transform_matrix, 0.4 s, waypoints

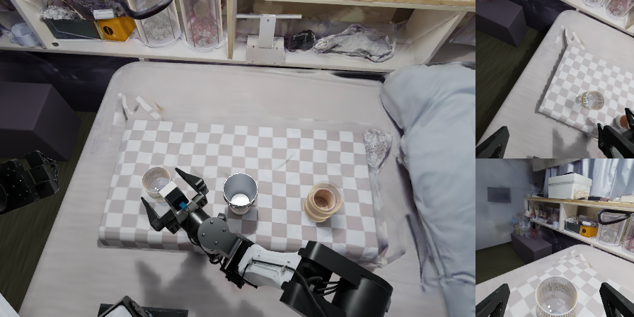R 283 208 187, 66 75 4, 75 -66 3, 94. L 222 388 357, 60 16 -78, 40 -91 11, 94. Camera 52 27 816, 44 3 -90, 6 -100 0
right matrix: -0.052 0.749 0.661 0.283 -0.009 -0.662 0.749 0.208 0.999 0.033 0.042 0.187; gripper: 0.094
left matrix: 0.696 0.397 0.598 0.222 0.379 -0.911 0.163 0.388 0.610 0.113 -0.785 0.357; gripper: 0.094

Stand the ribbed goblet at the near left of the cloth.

done
